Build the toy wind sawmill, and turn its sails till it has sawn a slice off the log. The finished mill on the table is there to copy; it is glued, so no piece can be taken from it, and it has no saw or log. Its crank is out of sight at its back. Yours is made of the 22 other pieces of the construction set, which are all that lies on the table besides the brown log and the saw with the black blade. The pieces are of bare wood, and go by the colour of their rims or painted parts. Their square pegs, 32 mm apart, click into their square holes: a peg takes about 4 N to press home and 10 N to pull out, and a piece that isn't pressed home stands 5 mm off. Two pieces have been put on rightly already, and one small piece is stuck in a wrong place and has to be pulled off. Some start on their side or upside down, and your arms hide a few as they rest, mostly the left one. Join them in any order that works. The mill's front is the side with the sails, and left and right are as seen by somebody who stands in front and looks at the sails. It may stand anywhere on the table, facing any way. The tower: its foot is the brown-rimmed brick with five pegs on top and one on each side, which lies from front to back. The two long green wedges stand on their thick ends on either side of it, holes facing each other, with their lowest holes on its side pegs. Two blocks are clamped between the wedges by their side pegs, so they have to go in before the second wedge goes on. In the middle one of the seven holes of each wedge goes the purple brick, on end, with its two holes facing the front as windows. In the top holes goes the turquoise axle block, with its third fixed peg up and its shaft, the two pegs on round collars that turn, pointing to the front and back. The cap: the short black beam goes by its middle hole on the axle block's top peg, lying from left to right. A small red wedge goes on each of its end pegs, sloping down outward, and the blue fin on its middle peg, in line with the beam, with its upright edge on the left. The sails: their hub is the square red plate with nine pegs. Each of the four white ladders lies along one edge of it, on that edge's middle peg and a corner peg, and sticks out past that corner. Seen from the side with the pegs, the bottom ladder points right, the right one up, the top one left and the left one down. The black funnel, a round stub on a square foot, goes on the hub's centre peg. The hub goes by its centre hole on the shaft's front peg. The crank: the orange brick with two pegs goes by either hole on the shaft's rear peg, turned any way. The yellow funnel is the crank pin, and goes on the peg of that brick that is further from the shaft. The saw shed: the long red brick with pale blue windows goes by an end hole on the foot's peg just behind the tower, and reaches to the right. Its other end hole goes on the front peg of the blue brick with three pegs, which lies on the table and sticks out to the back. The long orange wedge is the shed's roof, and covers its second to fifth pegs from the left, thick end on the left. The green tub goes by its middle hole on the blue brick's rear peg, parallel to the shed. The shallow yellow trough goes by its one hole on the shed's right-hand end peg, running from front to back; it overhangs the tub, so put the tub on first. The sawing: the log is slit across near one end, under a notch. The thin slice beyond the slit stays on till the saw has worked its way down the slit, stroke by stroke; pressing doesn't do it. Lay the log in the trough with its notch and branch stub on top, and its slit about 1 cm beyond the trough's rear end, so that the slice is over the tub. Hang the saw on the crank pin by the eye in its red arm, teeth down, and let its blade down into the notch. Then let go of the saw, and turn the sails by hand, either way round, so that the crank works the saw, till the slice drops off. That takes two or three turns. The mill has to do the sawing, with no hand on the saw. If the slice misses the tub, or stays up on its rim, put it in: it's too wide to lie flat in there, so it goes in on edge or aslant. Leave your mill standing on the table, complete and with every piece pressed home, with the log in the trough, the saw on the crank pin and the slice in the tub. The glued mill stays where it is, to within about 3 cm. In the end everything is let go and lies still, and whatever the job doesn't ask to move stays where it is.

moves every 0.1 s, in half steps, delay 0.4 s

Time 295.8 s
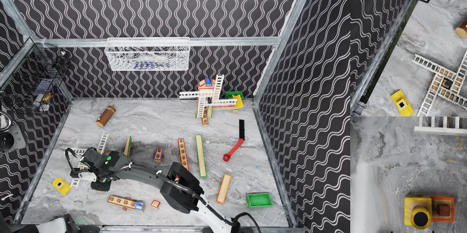C552 R417704319450586501499499600033 L373636334473578557591501541033

R499504496
R501508498
R501506498
R498506499
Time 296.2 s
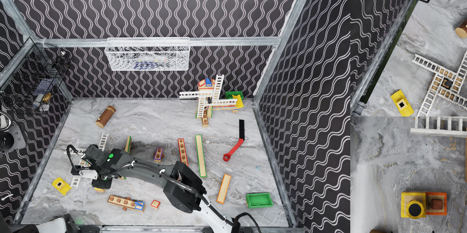C552 R419701320448585501499498600033 L373636334473578557591501541033

R498504499
hold
hold
hold
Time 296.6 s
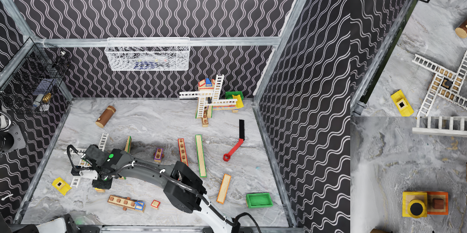C552 R419701320448585501499498600033 L373636334473578557591501541033

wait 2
R512486509501504498500 L505512520495504497500
R524468517499506498500 L512524540491508494500
R546456531499514498500 L521536560488512491500
R560440545500520500500 L531540568486514490500
R565428552501524502500 L532536567490514491500
R571432550502526501500 L534534565491512494500
R575446545501528498500 L536532566493512494500
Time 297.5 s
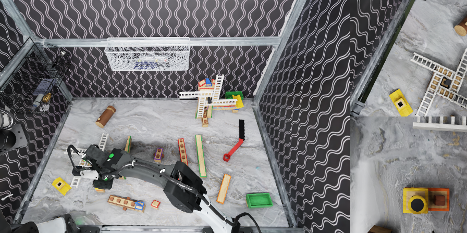C552 R421701320450587500499499600033 L373639337476580555592500540033

R582460543498528493500 L540534567491512494500
R563476529498522493500 L528522551495508495500
R563472529500524494500 L527520545497506497500
R571472527500526494500 L530514543501506498500
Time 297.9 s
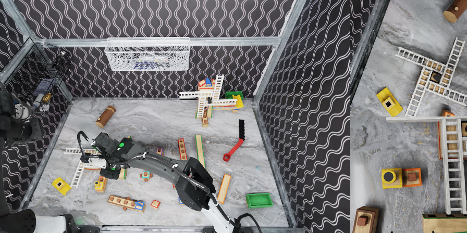C552 R428692327449586505508499600033 L378646346484586548594499533033

R582466532500528494500 L539518548499510498500
R565468528499524496500 L526514540499506498500
R569466529501526498500 L530520541497506497500
R575470522499526496500 L536522543497508497500
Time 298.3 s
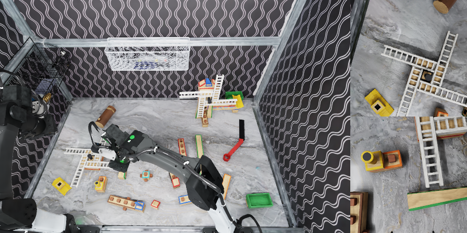C552 R438687333451587510520500598033 L384654354491591541596497527033

R587470523497528495500 L549526548497510497500
R567472520499524496500 L537518539499508498500
R571472519501526496500 L542522538496508499500
R577478514500526494500 L548526538496508499500
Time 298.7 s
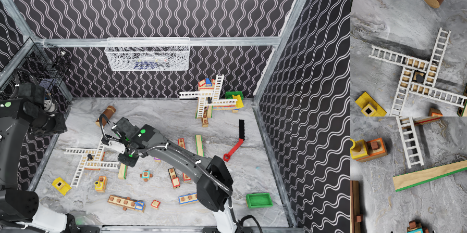C552 R448682337454587514530500595033 L388659359495593537597497523033

R591478514498530493500 L561538543492512498500
R571478513499524496500 L544528537496508499500
R575478512499526496500 L543530534496506499500
R579482505499528496500 L549530532496508499500
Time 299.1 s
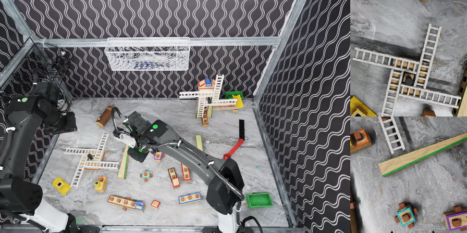C552 R458678341456588519541501591033 L395665363498595531598496518033

R593482502498530493500 L562540533492510500500
R576484504499526496500 L550534528494508500500
R574480503499526496500 L549536526494508500500
R580486496497528495500 L551534520494508500500
